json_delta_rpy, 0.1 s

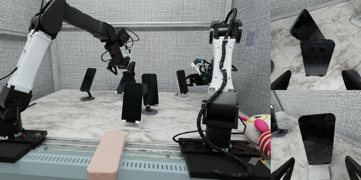R 551 -340 110, 70 65 -30, 67 -74 -5, 97. L 451 25 165, 55 -21 -81, -35 -94 0, 98. Camera -438 -124 276, 97 10 -22, 10 -100 0

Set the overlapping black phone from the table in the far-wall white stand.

{"right": {"position": {"x": 0.5, "y": -0.3, "z": 0.0}, "grip": 1.00}, "left": {"grip": 1.00}}
